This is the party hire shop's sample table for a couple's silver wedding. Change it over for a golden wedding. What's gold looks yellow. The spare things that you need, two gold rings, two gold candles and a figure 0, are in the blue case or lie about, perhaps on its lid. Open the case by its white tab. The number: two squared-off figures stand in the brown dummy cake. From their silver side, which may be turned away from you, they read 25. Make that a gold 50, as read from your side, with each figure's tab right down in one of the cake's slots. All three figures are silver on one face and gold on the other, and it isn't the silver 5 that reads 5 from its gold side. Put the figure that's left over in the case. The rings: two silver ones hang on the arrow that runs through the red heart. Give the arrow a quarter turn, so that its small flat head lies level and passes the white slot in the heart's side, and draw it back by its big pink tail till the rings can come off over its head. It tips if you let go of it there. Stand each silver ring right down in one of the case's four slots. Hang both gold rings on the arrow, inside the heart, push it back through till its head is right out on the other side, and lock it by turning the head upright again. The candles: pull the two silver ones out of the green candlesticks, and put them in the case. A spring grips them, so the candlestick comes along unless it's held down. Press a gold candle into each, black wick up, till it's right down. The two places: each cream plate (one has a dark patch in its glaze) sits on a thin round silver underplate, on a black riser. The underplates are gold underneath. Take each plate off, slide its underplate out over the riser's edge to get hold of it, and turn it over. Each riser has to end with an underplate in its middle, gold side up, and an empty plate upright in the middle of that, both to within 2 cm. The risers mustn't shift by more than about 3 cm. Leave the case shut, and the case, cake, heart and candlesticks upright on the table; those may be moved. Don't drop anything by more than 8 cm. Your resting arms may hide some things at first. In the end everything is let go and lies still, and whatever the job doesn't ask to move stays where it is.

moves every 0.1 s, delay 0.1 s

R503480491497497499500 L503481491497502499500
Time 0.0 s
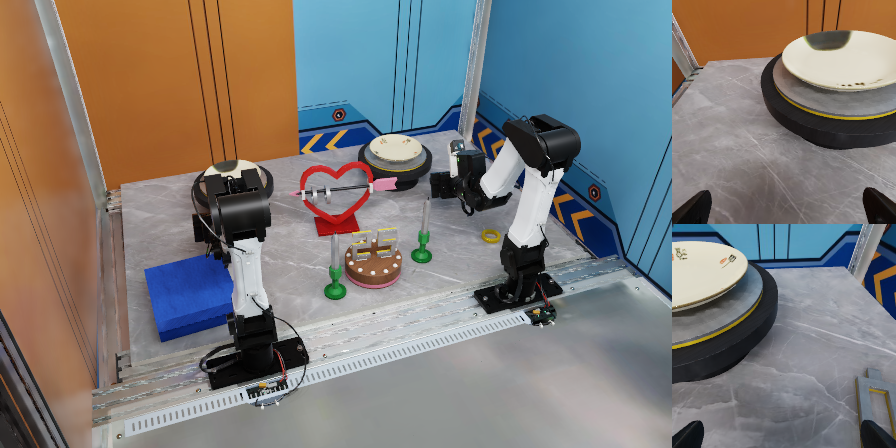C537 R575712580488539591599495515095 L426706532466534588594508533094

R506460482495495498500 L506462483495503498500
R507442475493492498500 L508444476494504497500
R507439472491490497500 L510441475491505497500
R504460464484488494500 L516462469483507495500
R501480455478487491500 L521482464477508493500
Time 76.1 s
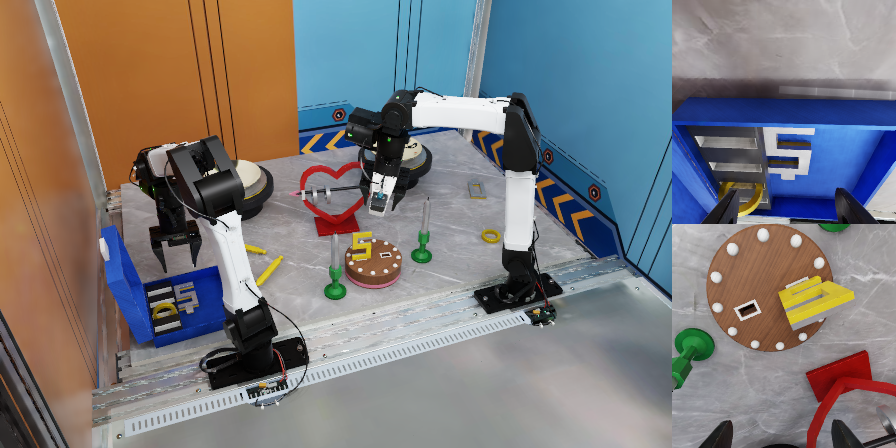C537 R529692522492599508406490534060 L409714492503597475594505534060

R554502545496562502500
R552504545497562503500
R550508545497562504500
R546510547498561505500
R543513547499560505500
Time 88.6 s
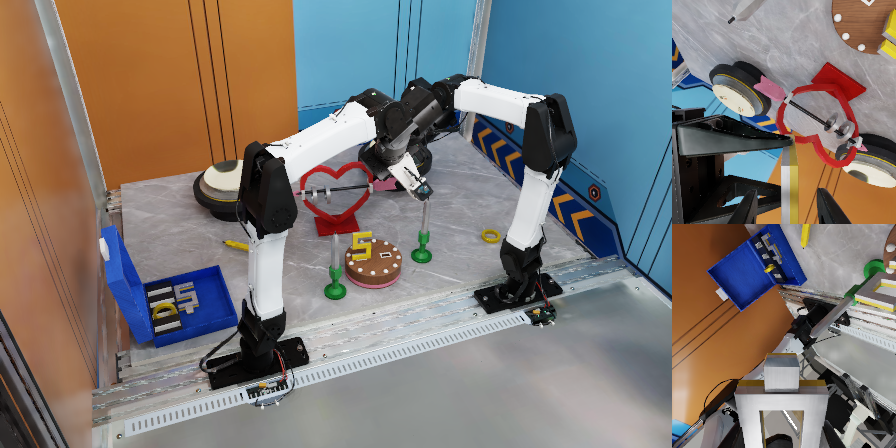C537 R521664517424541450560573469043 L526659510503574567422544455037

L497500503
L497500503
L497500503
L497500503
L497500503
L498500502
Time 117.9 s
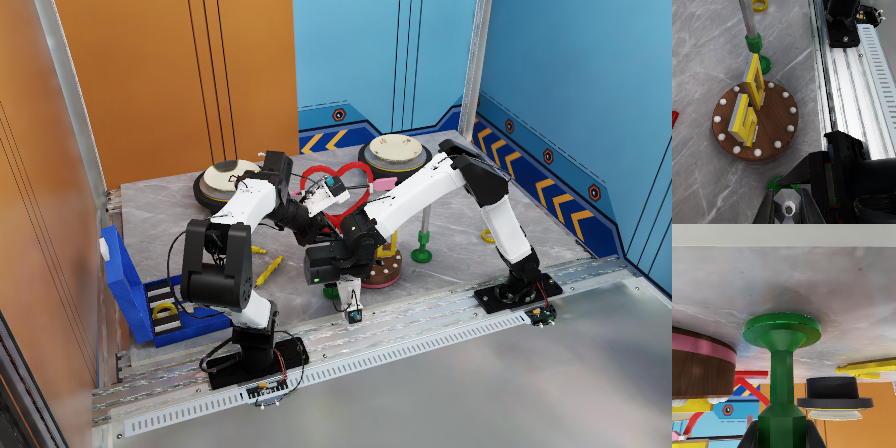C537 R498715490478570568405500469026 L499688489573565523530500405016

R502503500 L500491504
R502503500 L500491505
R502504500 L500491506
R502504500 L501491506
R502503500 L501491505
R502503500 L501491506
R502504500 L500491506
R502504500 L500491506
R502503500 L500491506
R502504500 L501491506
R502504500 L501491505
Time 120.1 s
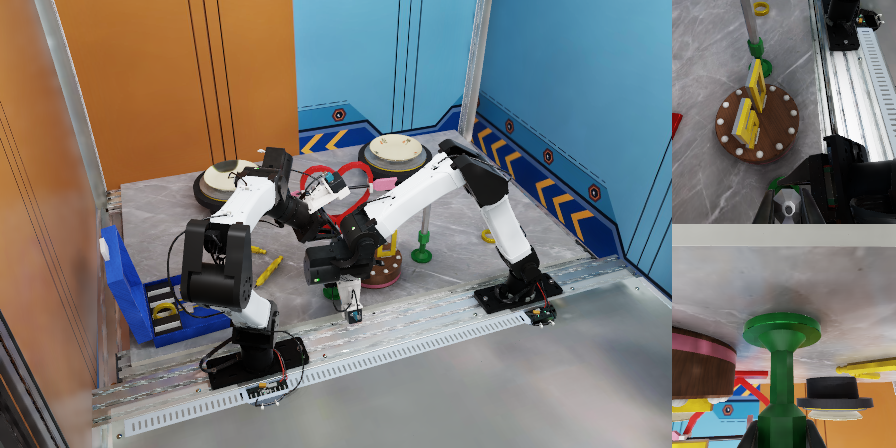C537 R498715490478570568405500469026 L499686489573564523530501405016

R502503500 L500499502
R502503500
R502503500
R502503500
R502503500 L500499502
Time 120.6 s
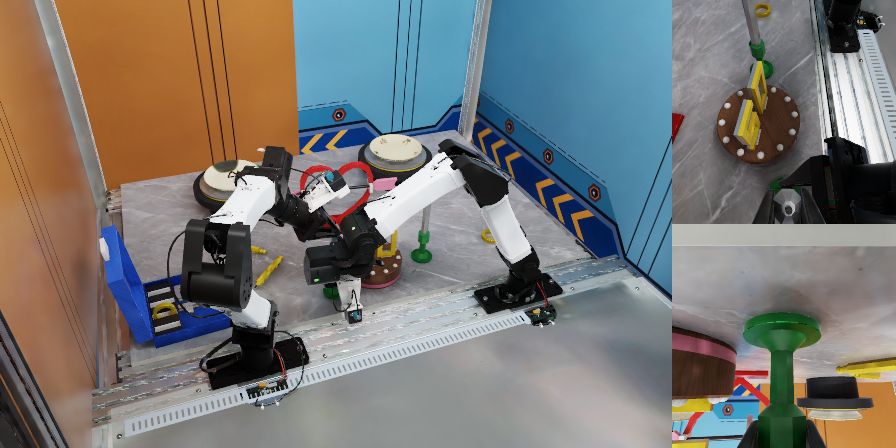C537 R498715490478569568405500469026 L499686490573564524531500405016

R502503500 L500499502
R502503500
R501503499
R502503499
R502503499 L498490503500498501490
R501503500 L495480504498497502490
R502503500 L478486514489486506490
R501503499 L462500520478476510490
R502503499499500499525 L446517520468468513490
R501503499499500499525 L440525515464465514490
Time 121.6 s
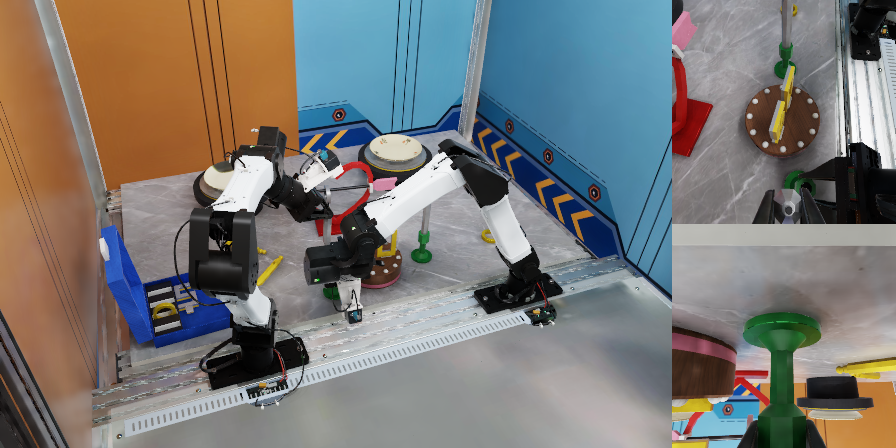C537 R498716491478570569405501469039 L488681501561574529553490416016

R501503499499500499522 L437527505463465515490
R497498498 L436528498463465515490
R498485491498498504500 L434529490462464515490
R500476485498496506500 L434530484462464515490
R502470482497495508500 L434531477462464515490
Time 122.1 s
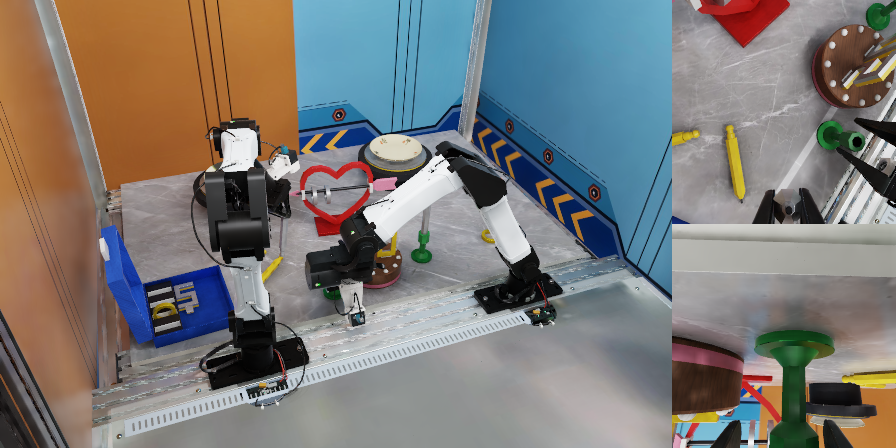C537 R500718491480570569405505468050 L465689506537591519584476452016

R501463480496495510500 L435531472462464515490
R497462481496495511500 L436532466462463515490
R495466485496497510500 L438532461462463515490
R496474489497498508500 L441532456462463515490
R497478491497498507500 L443531453462464514490
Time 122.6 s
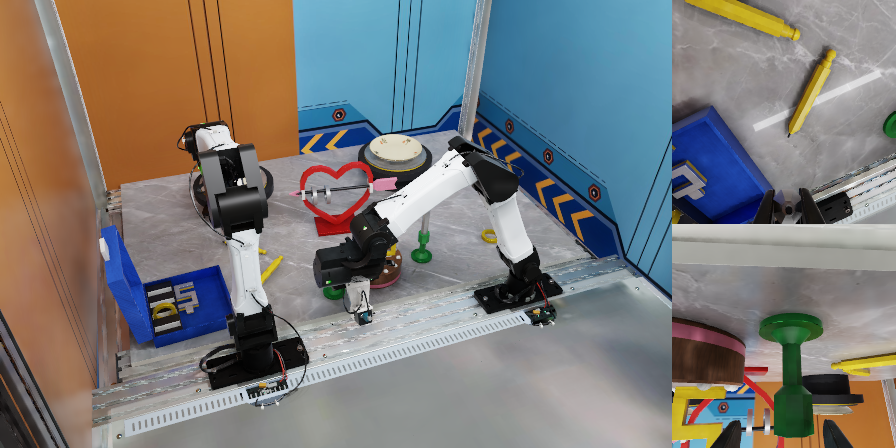C537 R501713486474570567407500464050 L439703500517598493598483507016

R496478492497498507500 L457527458469472511490
R496478492497499507500 L471522464475480509490
R495478493497499507500 L487517473483489505490
R494478493497499507500 L496518479488494502490
R494478493497499508500 L500523480490497500490
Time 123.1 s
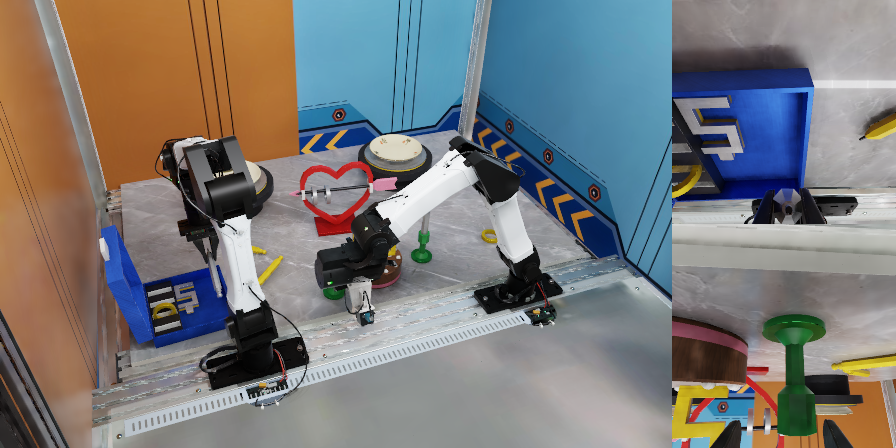C537 R502713486474570567407501464050 L426711494511596476594498534016

R494478493497499508500 L502527481490498499490
R494478493497499508500 L502524482491499499490
R494478493497499508500 L502519484492499499490
R494478493497499508500 L502512483493499499490
R494481493497499507500 L502507483492500499490
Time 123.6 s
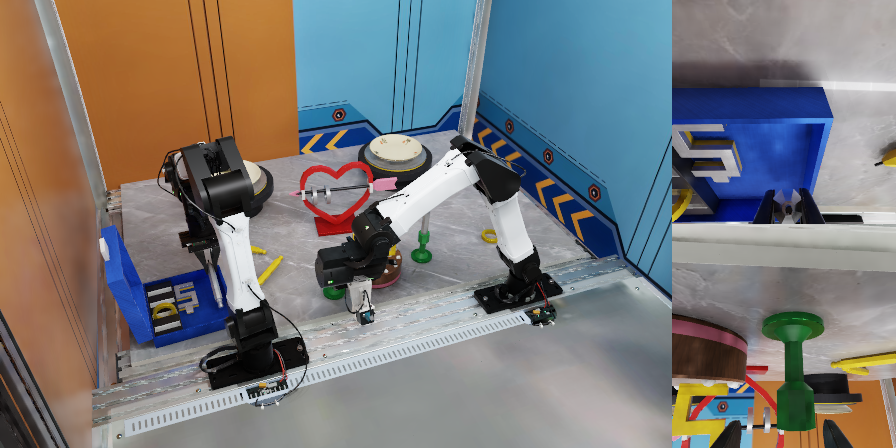C537 R502710485472570566407498463050 L426719494510596475594499535016

R495488495498499505500 L503505481491500498490
R495495497 L504504480491500498490
R495498498 L504504480491500498490
R496499498 L504503480491500498490
R496499498 L505503480491500498490
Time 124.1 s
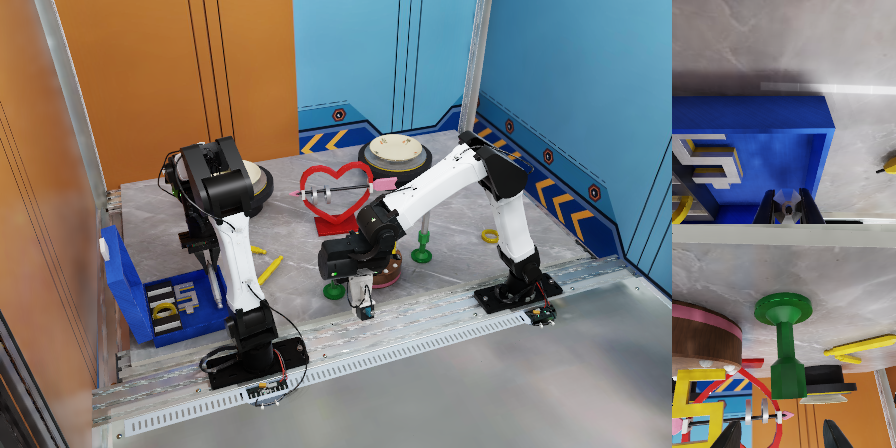C537 R501708485470569565407495462050 L425719494510596475594499535016

R496499498 L505503479491500498490
R496499498 L505503479491500498490
R496499498 L505503479491500498490
R496499498 L505503479491500498490
R497499499 L505503479491500498490
R498499499 L504501482492499498490
R498499499 L503499486493499498490
